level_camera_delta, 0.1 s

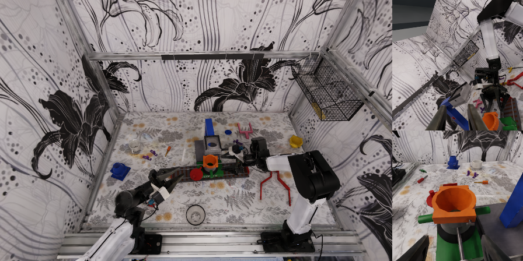R 126 791 453, -96 27 5, 6 4 100, 66. L -66 599 303, 87 -30 39, 48 70 -53, 27. Camera 897, -1 77 64, 100 1 0

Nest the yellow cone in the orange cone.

R509482496504497503501 L500500500500500500501
